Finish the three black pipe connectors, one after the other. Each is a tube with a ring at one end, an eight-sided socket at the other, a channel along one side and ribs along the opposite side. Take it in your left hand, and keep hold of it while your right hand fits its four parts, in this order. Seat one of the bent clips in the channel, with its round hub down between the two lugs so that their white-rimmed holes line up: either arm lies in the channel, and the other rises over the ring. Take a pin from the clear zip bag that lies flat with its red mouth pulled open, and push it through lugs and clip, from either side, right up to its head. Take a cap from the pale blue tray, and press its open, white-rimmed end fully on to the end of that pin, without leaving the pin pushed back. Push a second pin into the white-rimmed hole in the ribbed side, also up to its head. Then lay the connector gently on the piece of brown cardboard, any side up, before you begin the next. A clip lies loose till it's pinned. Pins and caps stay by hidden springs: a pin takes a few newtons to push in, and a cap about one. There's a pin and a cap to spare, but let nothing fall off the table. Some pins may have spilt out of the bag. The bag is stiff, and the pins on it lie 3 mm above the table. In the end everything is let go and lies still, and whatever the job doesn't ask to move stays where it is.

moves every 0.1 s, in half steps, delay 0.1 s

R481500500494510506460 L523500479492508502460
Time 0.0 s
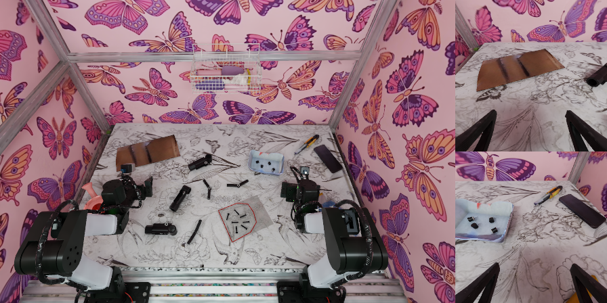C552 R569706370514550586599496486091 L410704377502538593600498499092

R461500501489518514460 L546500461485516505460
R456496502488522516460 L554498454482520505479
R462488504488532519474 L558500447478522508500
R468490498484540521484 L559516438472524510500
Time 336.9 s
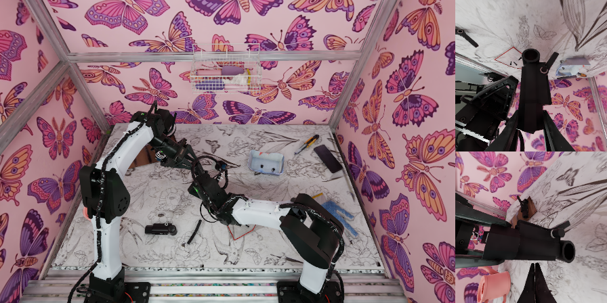C552 R468686362453546575568573497000 L474672370570567478527503596030

R513512506 L503502495
R513512506 L503502492494500498490
R512510503 L503504492494500498490
R512510503 L503504492493500500490
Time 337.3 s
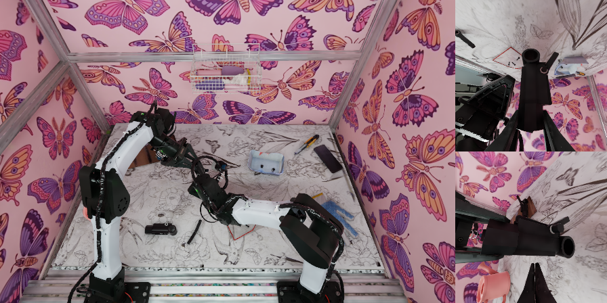C552 R468686362453547575568573497000 L475672371571567479527501596030

R512508503 L503504492491500499490
R512508503 L503504492491500499490
R512508503 L503504492491500499490
R512508503 L504506491491500499490
R512508503 L504508491491500499490
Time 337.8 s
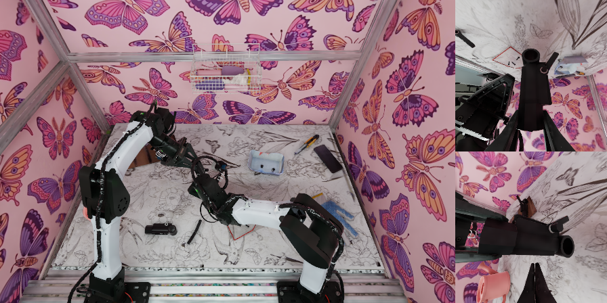C552 R468686362453547575568573497000 L475671371571567480527501596030

R511508502 L503506492491500499490
R509508501 L502506494493498500490
R507508500 L502506494493498500490
R507506500 L502506494494500498490
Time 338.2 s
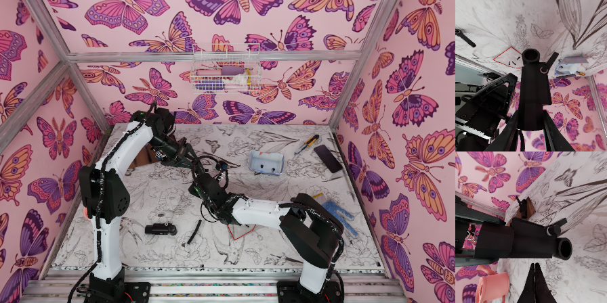C552 R469686362454547575568573496000 L474671371571567479527501596030

R507506500 L502506494494500498490
R507506500 L502506494494500498490
R506506499 L504508493494500498490
R506506499 L504506493494500498490
R506506499 L502508494493500500490
R504504500 L502508494493498500490
R504504500 L502508494493498500490
R504504500 L502508494494500498490
R504504500 L500508496494500498490
R503504499 L500508496494500498490
R503504499 L502508494493500500490
R503504499 L502508494493500500490
R503504499 L502508494493500500490
R501504498 L500508496493500500490
R501504498 L502508497
L502508497
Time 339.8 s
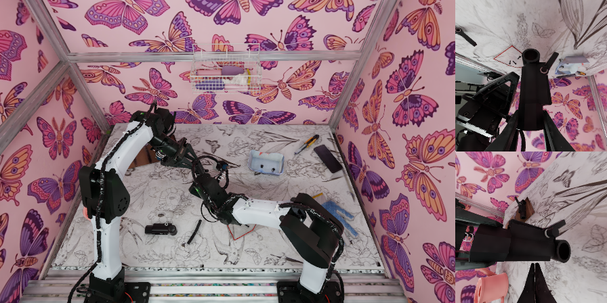C552 R470687362455547576569572496000 L475671370571567478527502596030

R501504498 L503508499
R501504498 L503508499
R501504498 L503508499
R493504470501496498500 L504504512506500499490
R486504441503494499500 L506500528515500495490
R480500420504492498500 L508498539522500495490
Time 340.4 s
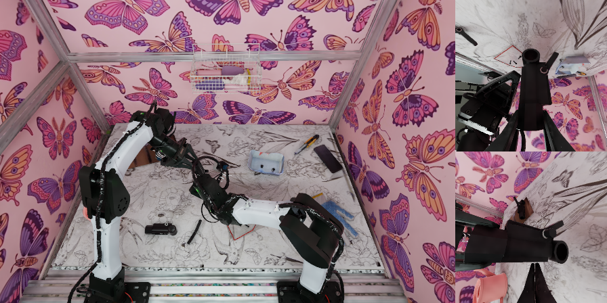C552 R470688361456549575570571495000 L475671370571567479527502596030

R477482428513478501500 L494502546532504502490
R484464451521468504500 L479506548538508508490
R495462475527458503500 L461512546541512517490
R489462484528450501500 L446520546543514523490
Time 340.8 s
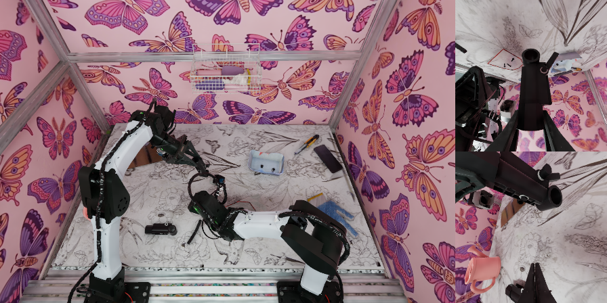C552 R469693349451550571574567504000 L474671374571569485530490595030

R482460484531444501500 L439526544544514528490
R477456480531440501500 L435530542542516531490
R475456477532436502526 L435530542543516533490
R476456475532436502526 L434526541543516533490
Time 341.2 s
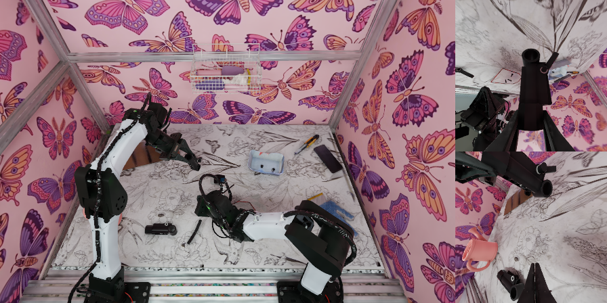C552 R471695348439547563574562525004 L467674379563577494537477590030

R477458473533436500518 L432524539543516533490
R476460470533434500500 L432520539545516534490
R477458466535434501500 L432518539545516534490
R479460465534434503500 L432518542546516532490
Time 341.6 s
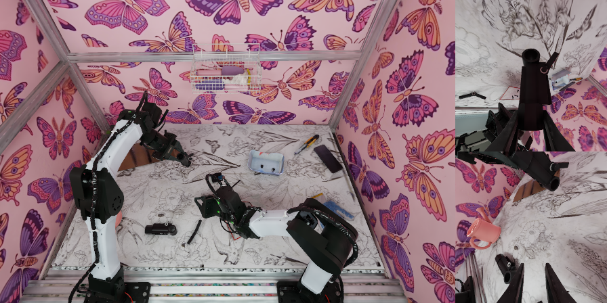C552 R472696347426545550567556549026 L458678382553585502548468582030

R481464464533432500500 L431518544548516533490
R483466463533432500500 L429520547548516533490
R484470461532432499500 L430518550549516534490
R484476461530432498500 L432514554549516534490
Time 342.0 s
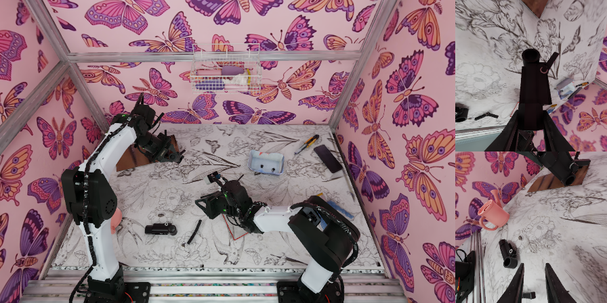C552 R473695346416543534553547570026 L449683385543589513558461572030

R483478463530432498500 L431514556551516535490
R485482464530432498500 L430512557551516535490
R487490461528432494500 L428512556552516533490
R491494459526434493500 L429510559552516533490
